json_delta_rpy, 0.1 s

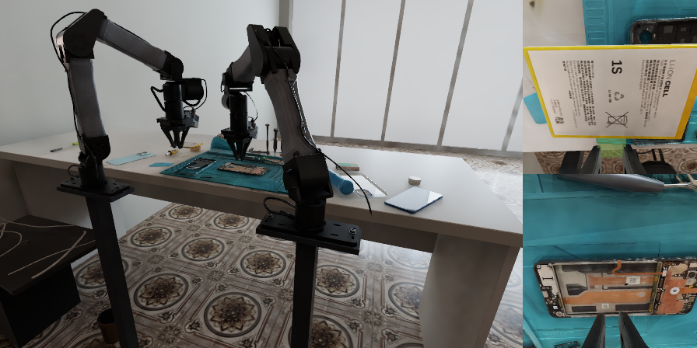R 287 -14 48, -1 0 -100, -3 -100 0, 14. L 241 197 79, -1 0 -100, -3 -100 0, 19. Camera -526 -410 316, 87 34 -34, 37 -93 0

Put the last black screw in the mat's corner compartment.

{"right": {"position": {"x": 2.4, "y": -5.6, "z": -5.5}, "rotation": {"roll": 0.0, "pitch": 0.0, "yaw": 0.2}, "grip": 0.16}, "left": {"grip": 0.05}}
